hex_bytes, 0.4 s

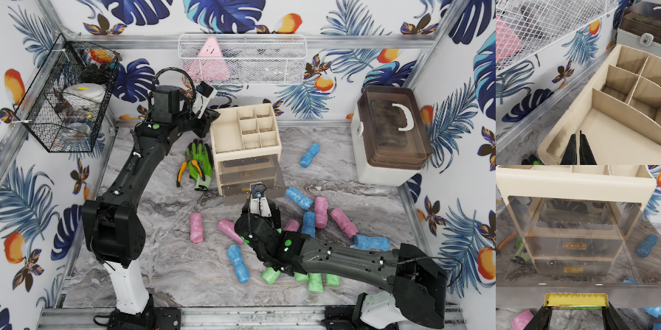R 32 748 377, -12 40 91, 99 -6 16, 47. L -93 648 617, 64 44 63, 69 3 -72, 5. Camera 944, 1 83 56, 100 -1 0

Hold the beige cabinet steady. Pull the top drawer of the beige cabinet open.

8037FA8028047FD7F420A8048007FE800801802F15
